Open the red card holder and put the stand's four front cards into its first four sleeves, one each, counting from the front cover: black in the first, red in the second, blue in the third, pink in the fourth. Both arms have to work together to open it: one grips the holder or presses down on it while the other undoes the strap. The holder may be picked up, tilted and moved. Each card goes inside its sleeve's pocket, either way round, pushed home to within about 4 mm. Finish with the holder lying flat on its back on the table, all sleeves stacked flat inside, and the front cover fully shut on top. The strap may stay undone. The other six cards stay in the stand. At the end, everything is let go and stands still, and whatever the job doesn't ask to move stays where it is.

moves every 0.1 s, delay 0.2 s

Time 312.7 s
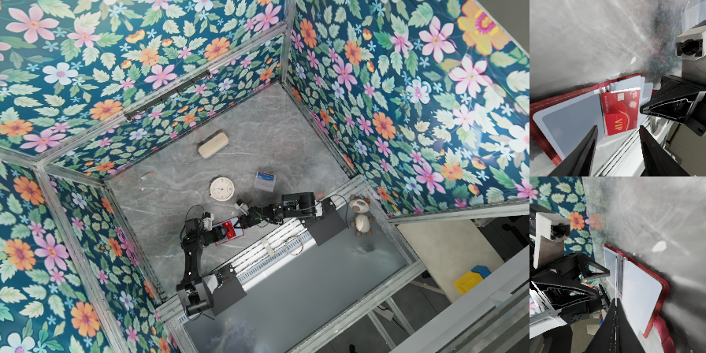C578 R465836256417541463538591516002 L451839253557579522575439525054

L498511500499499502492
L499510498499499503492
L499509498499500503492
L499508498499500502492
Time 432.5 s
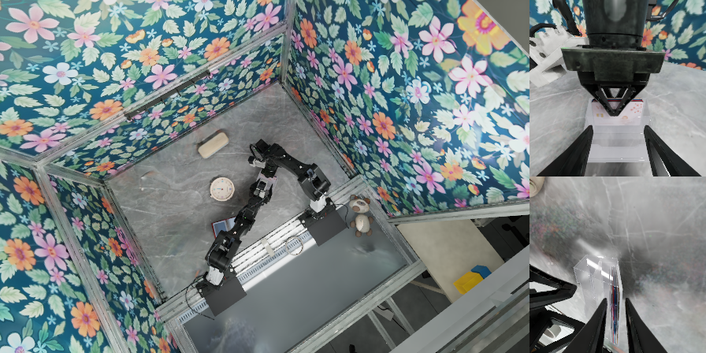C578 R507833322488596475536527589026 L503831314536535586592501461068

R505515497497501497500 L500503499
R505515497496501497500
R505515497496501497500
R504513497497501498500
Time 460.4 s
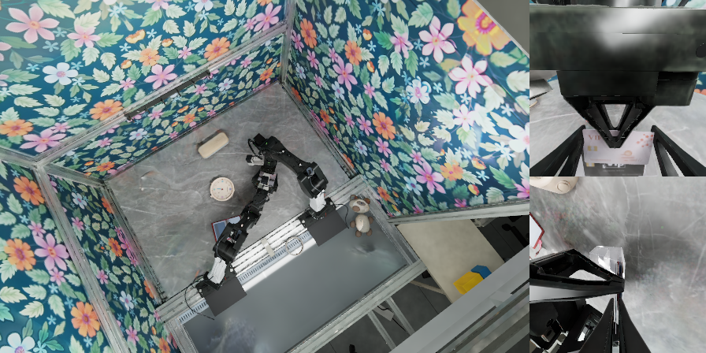C578 R506824322492594467526534590006 L507825326527516595596501472085

hold
hold
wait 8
L500501500500500500514
L500501500500500500510
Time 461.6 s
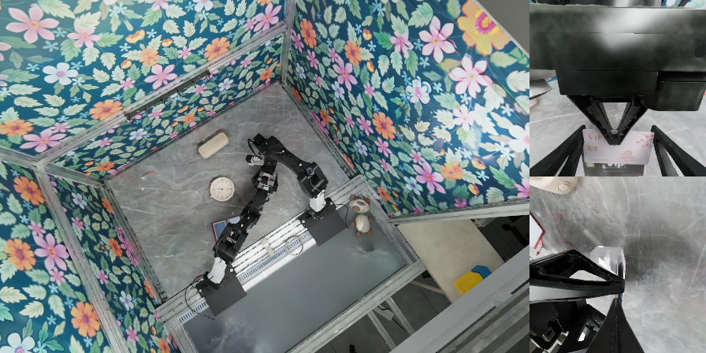C578 R506824322492594467526534590000 L507825326527516595596501472085

L500502500500500501507
L500503500
L500503500
L500503500
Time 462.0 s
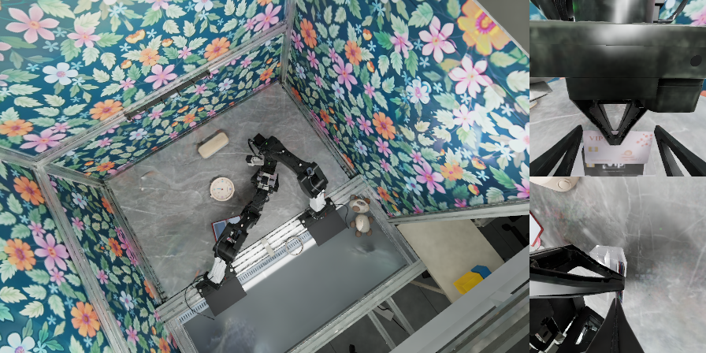C578 R507824322492594467524533591000 L507824326527515595596501472095

L500503500
L500503500
L496502485
L491500471
L490499473
R500495501 L491481471
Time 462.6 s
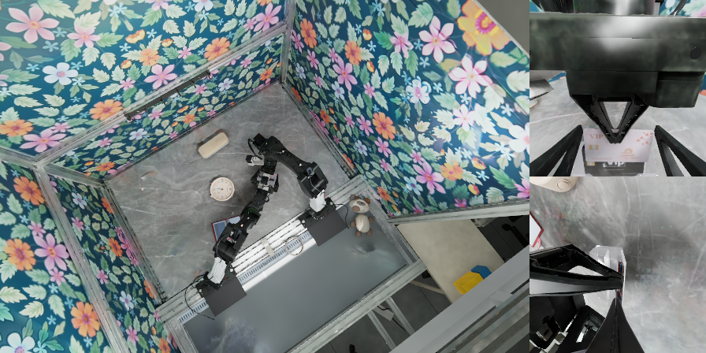C578 R507824322492594467525533591001 L506826325527517595596502472095

R500489502 L492468469505499497500
R501485503 L489469464505499497500
R502477501 L482471465502503499500
R504471499 L474475469500508502500
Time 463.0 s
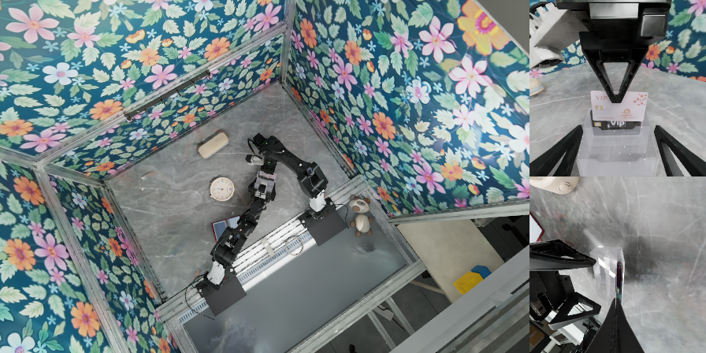C578 R506823323492594468525533591001 L502829314527521594596503471095

R505470497 L475481474498510503500
R498479485494504502500 L473487475496512505500
R492490472490508505500 L475495471493515508500
R489495467489509507500 L479501469492516508500
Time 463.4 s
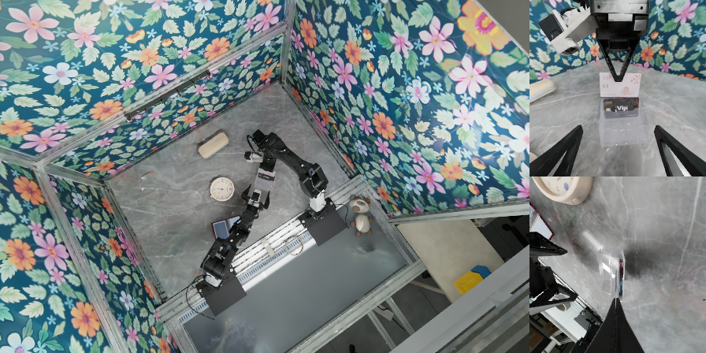C578 R505816324491595469526532591001 L495822305532522592594504467095

R482495463489511511500 L479501467491517509500
R475492463490512514500 L479503465491518509500
R475491468491512515500 L481507465490517509500
R472491468490512516500 L479508463489518509500
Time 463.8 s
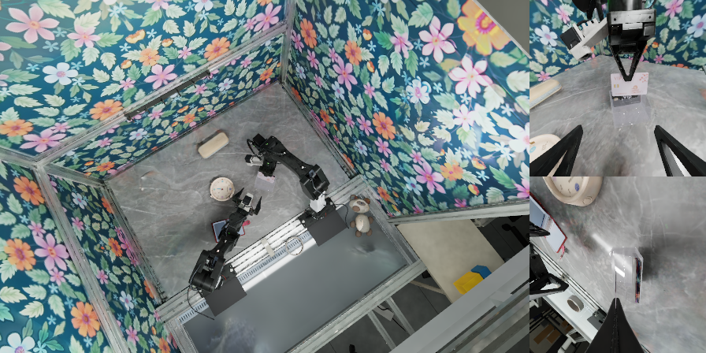C578 R504817316486591461533542585001 L485820298540529587590508456095

R470492467489513516500 L479510460488519510500
R472492469490512515500 L481512462488518509500
R471490468489513516500 L481513458487519509500
R469489469489514518500 L481516455486520509500
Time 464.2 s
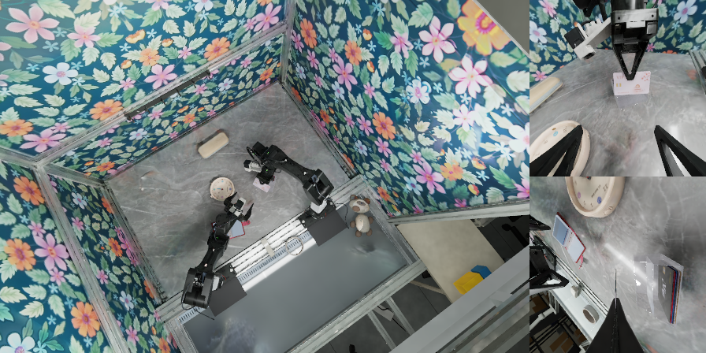C578 R498818306473585455538552576001 L476818290548537580583512445095

R471489472490512517500 L482514458486518508500
R469488471490512517500 L482508458487519508500
R466487471489513518500 L482505457487521508500
R469487473490512518500 L483502460489519506500
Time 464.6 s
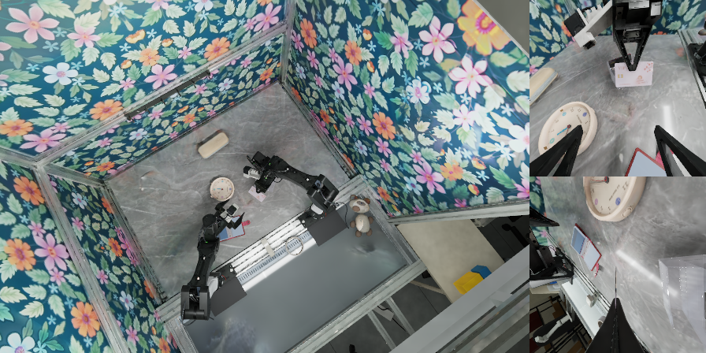C578 R493819297461578451542562566001 L467820281553549569574513434095

R468485473489513519500 L483503456488520506500
R465484474489514520500 L484504451487521505500
R467483476490512519500 L486502454487520504500
R465481475490512520500 L486502452487520504500
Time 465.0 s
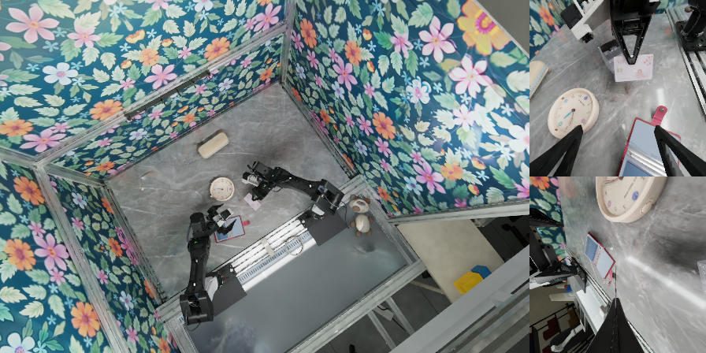C578 R488821287448569450545572553001 L457820274556560558563515424095

R463478475490513521500 L487504448485521503500
R466478477492512521500 L488502451486519502500
R465476478492514521500 L487500450486519502500
R462474481492516523500 L487499448485520502500
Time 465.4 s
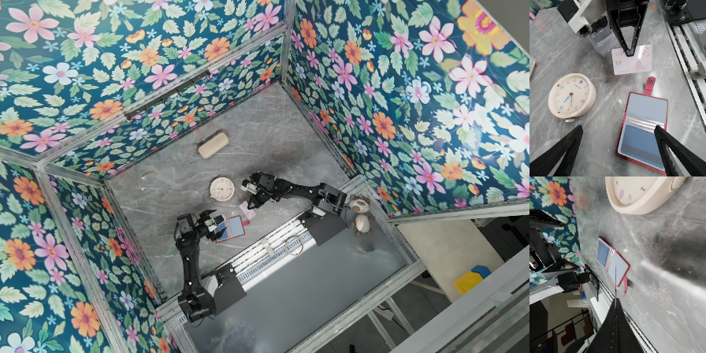C578 R482823277437559449544581540000 L447821265556570545550514415095

R464474483493515522500 L487499451485517502500
R463475481492516522500 L502504461487513500500
R461476479491519523500 L517509471489509497500
R467475484492516521500 L520508478491505495500
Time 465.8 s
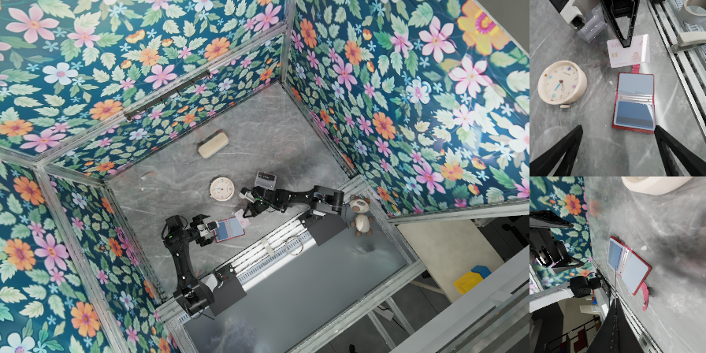C578 R476824268427548452540588527000 L439821257556576532537511408095

R467473483491518523500 L518506480491503495500
R466467485490519524500 L512502483492501495500
R469468486491517523500 L511500485493500495500
R471472492493513520500 L510500485493500495500
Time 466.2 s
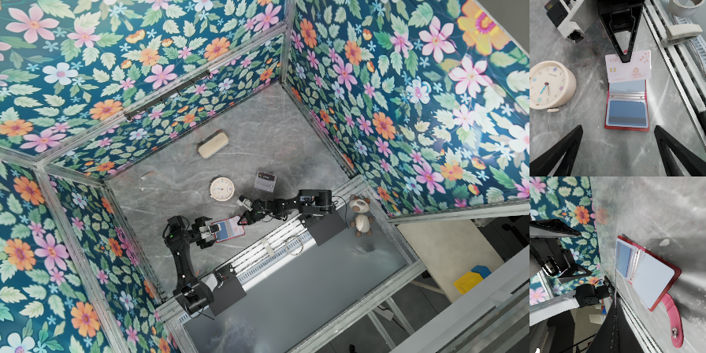C578 R470826259418539458535592516000 L441823255557578526531509405095

R470472501496510518500 L510500485493500495500
R469473503498507516500 L510500486493500495500
R474470502499505515500 L509499487494500496500
R479472499499503514500 L507498491496500497500
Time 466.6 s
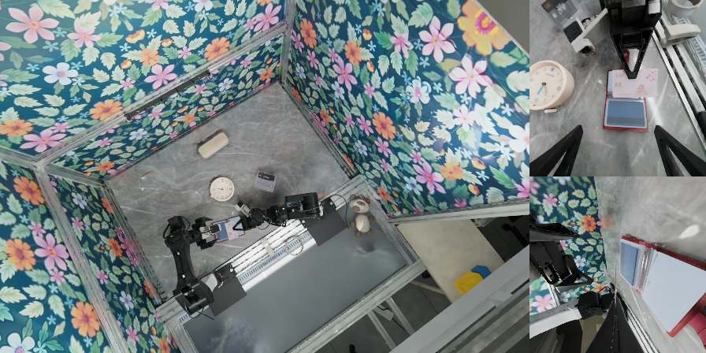C578 R464829254412532464531595508000 L442824254558578525531507405095

R482475498500502513500 L505497494497500498500
R482479497500502512500 L502497498
R482479497500502512500 L501498500
R482477497500502512500 L500498501
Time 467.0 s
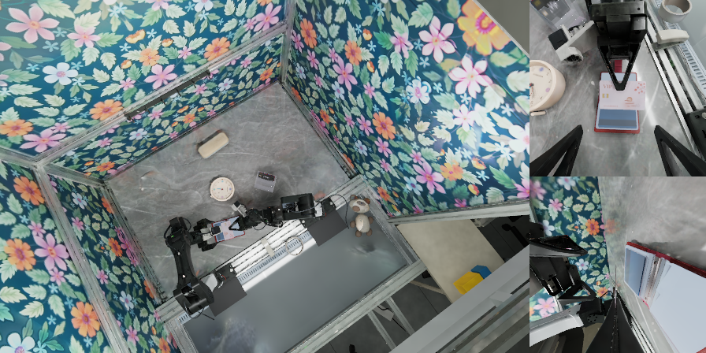C578 R460829254411530466529595507000 L443824251560577521531502405095

R482477498500501512500 L499499502
R483477498500501512500 L499499502
R486476498500501512500 L499499502
R489476499500501511500 L499499502
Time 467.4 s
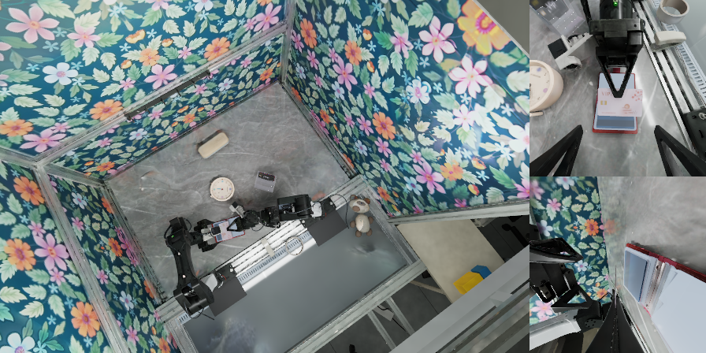C578 R457830253411529466529596507000 L444823250560577520531501405095

R490474499500501512500 L499499502
R490474499500501512500 L499499502
R490474499500501512500 L499499502
R491474499500501511500 L499499502
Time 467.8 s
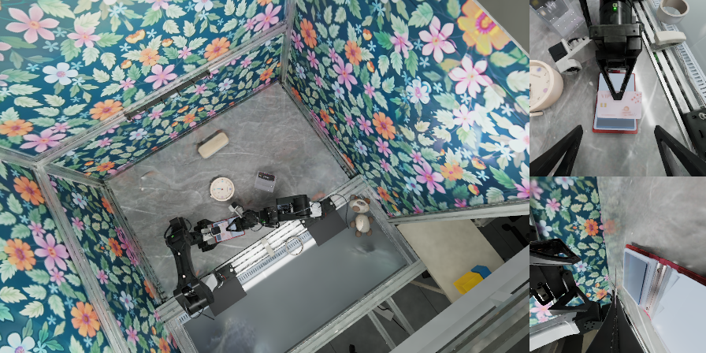C578 R456830253411529466529596507000 L444823250560577520531501405095

R492476499500501510500 L500499502
R494481500500501508500 L500499502
R496486500500501506500 L499499502
R498491500500500504500 L499499502
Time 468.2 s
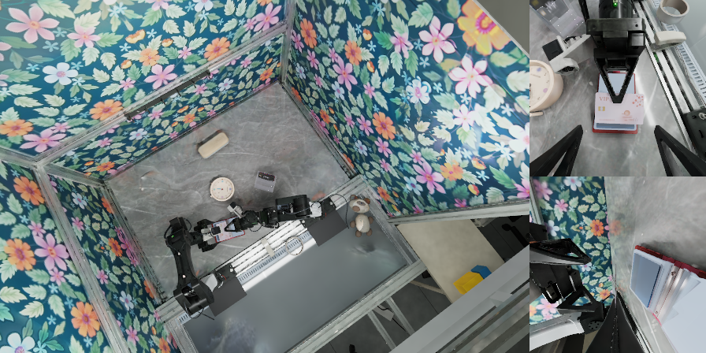C578 R455827253409524466524597506000 L444823250560577520531501405095

R499494500 L499499502
R500497500
hold
hold
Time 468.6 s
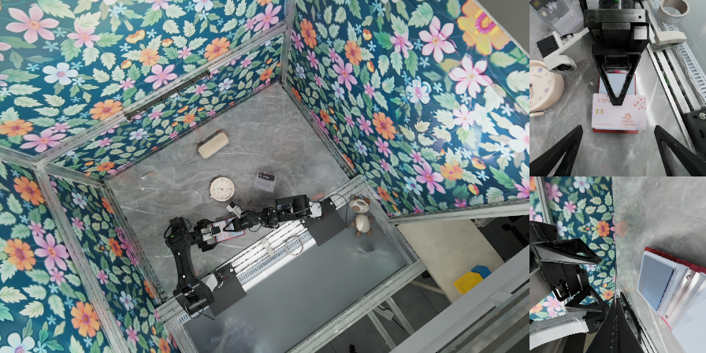C578 R454825253408520467519598506000 L444823251560577521531501405095

L500505501501501500500
L501509500501502500500
L501512500501503500500
L502515498500503500500
L503516495499503499500
L504515495498503499500
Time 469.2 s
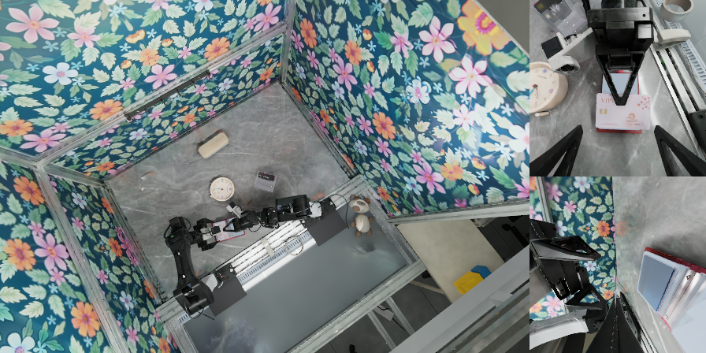C578 R454825253408520467519598506000 L443824252560577522530505405095

L504513495498502499500
L504512496498502499500
L504513495497502499500
L504513495497502499500
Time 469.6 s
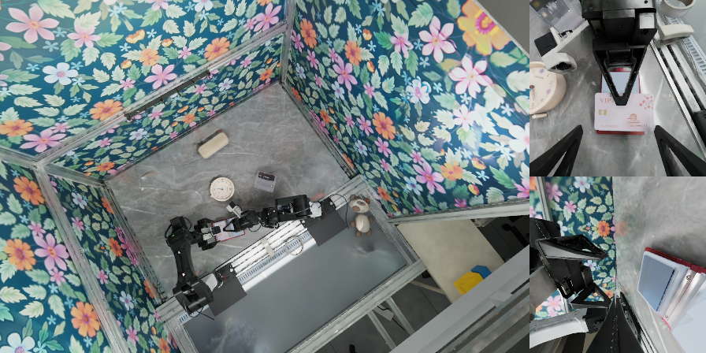C578 R454824253408520467519598506000 L443826252560577522529505404095

L504513494497501499500
L504511494497501499500
L504510494497501499500
L503508494497501499500
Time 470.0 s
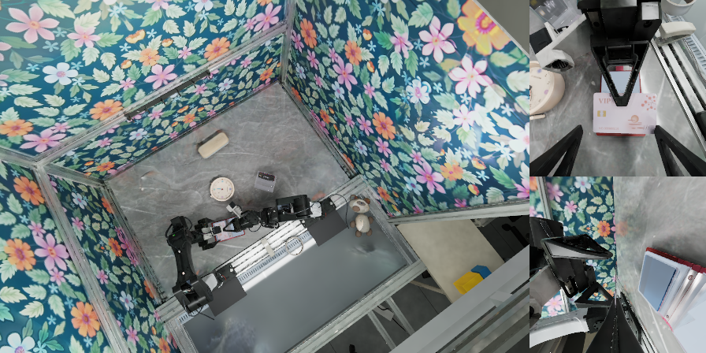C578 R454824253408520467519598506001 L443827252560577522528505404095

L503508494497501499500
L504508494497501499500
L503507494497501499500
L502505496
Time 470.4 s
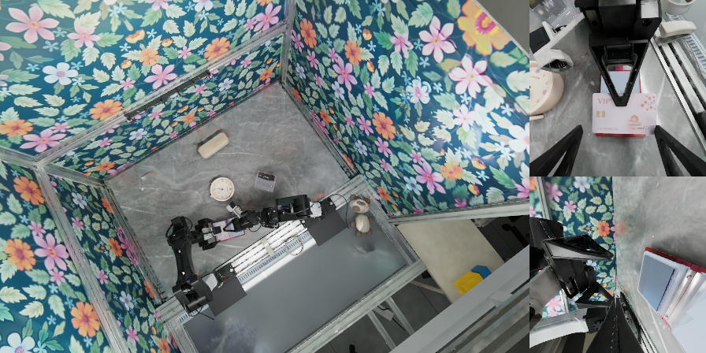C578 R454824253408520467519598506000 L444828252560577522528505404095

L500503498
hold
hold
hold
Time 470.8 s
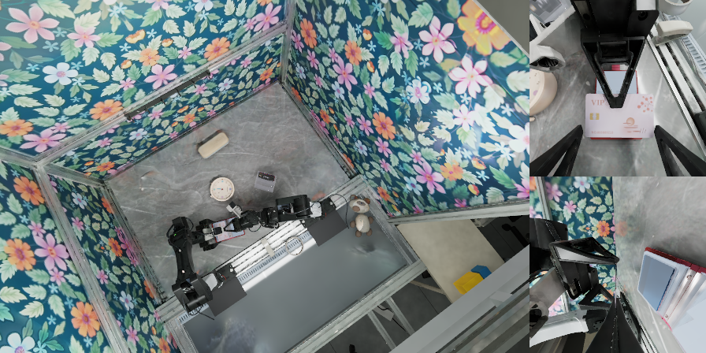C578 R454824253408520467519598506000 L444829251561577520527503404095

hold
L499500500
L499500499
L499499499
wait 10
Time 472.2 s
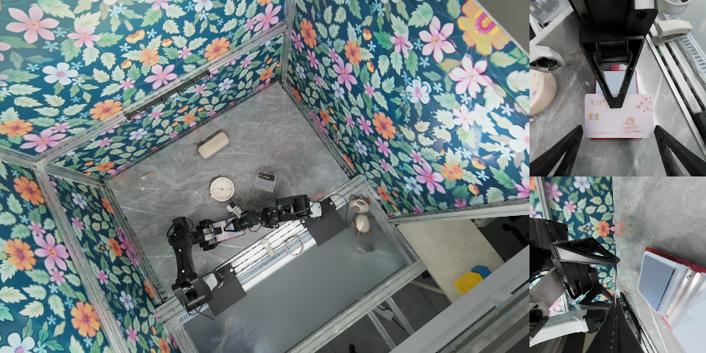C578 R454824253408520467519598506001 L444829251561577519527503404095

hold
hold
hold
hold
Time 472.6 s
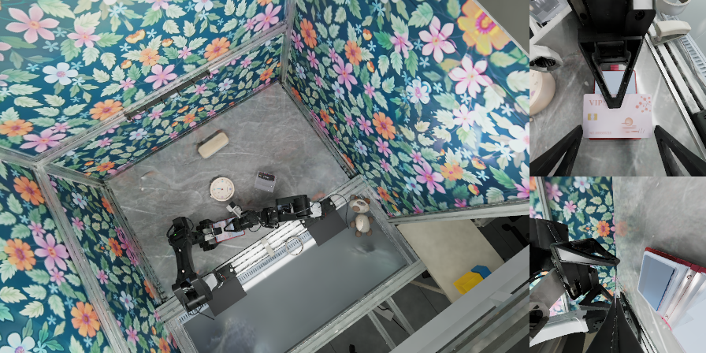C578 R454824253408520467519598506001 L445829250561577519527502404095

L499498501
L499498501
L499498501
L499498501
L499498501
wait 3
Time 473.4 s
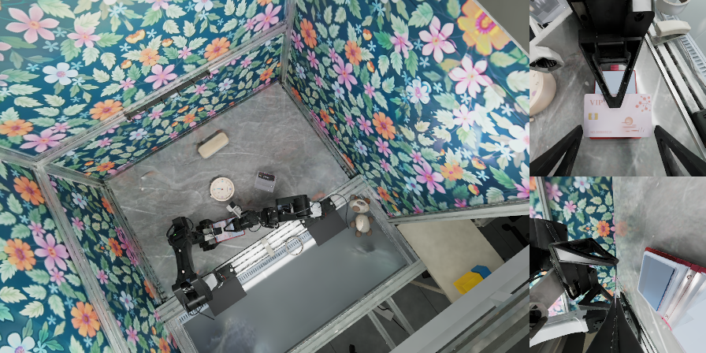C578 R454824253408520467519598506001 L444829251561577519527503404095

hold
L500500500500499500495
L500500500500499500495
L500500500500500500492
L500501500500500500492
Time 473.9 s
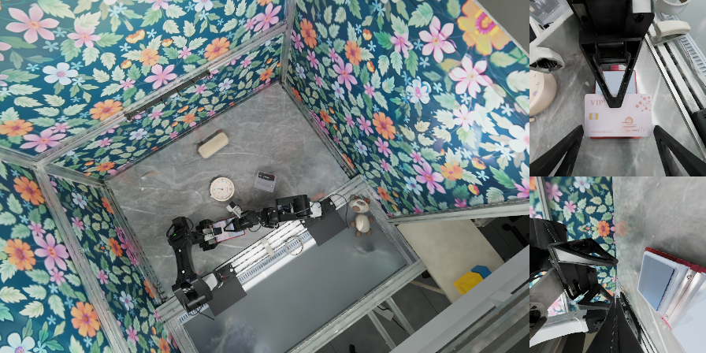C578 R454824253408520467519598506001 L444828251561577519526503404092

L500501499500500500492
L500501500500500500493
L500501500500500500495
hold
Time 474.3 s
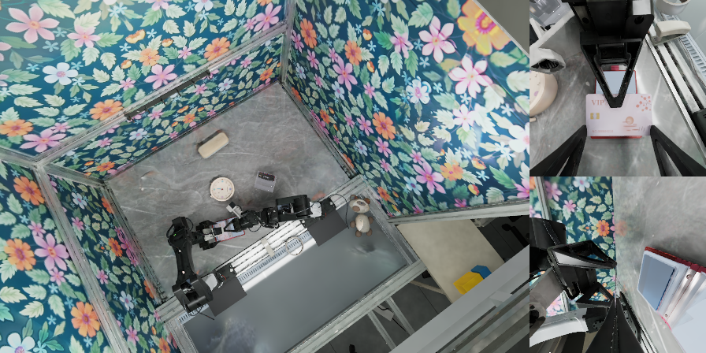C578 R454824252408521466520598507000 L444828251561577519527503404081

hold
hold
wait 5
L500501499500500500517
L500501499500500500517
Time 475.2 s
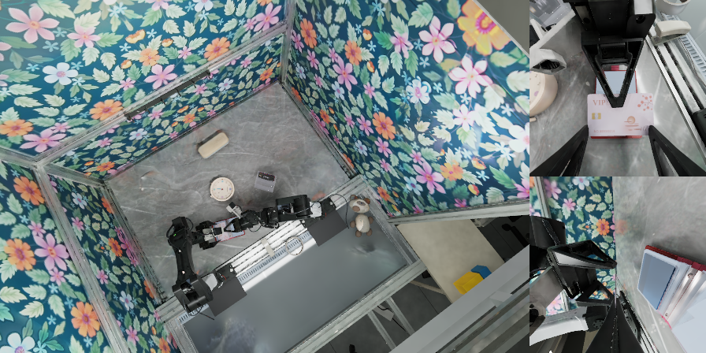C578 R454824252408521466520598507000 L444828251561577519527503404079

L500501499500500500510
hold
hold
hold
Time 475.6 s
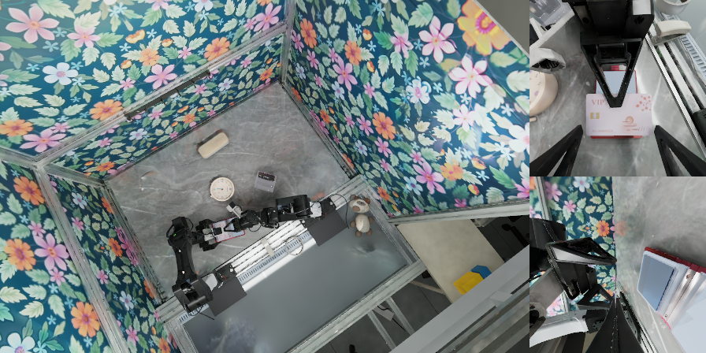C578 R454824253408521467520598506000 L444828251561577519527503404095

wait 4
L500501500
hold
L500501499
L500501499
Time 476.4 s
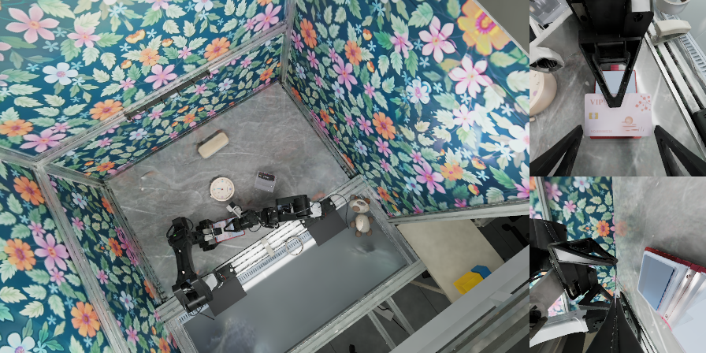C578 R454824253408521467520598506000 L444829250561577519527503404095

hold
hold
hold
hold
